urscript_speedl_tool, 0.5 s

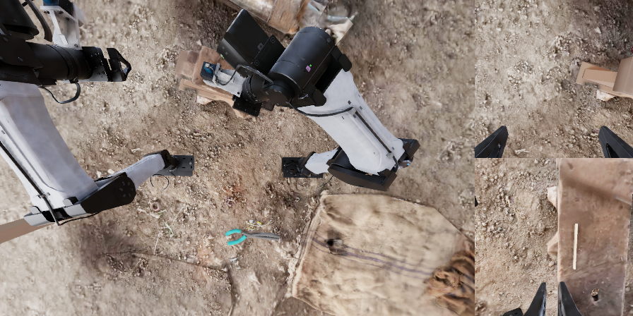R 9 433 159, -30 94 19, 31 -9 94, 15. L -338 414 231, 0 89 45, 100 0 0, 95. Camera 718, 0 100 -3, 100 0 0

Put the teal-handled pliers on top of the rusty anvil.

speedl(in_tool([-0.064, -0.127, -0.031, 0.07, -0.02, -0.05]), a=5) # right
rq_move(212) # right
speedl(in_tool([0.000, 0.000, 0.000, 0.00, 0.00, 0.00]), a=5) # left
rq_move(0) # left
